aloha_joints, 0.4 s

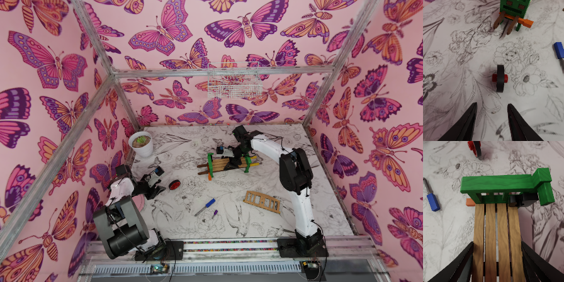R joints 27 129 105 -52 -37 -66, 388 5 76, -10 63 -77, 99 13 -2, 67. L joints 29 81 44 -43 42 79, 267 325 82, 44 -53 -73, -80 -60 -4, 49. Camera -125 71 887, 64 0 -77, -2 -100 -2
[0.511, 1.413, 0.771, -0.757, 0.734, 1.383, 0.53, 0.472, 2.255, 1.836, -0.908, -0.642, -1.146, 0.72]

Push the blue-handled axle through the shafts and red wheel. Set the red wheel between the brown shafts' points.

[0.507, 1.410, 0.772, -0.812, 0.772, 1.396, 0.54, 0.451, 2.252, 1.832, -0.898, -0.647, -1.160, 0.95]
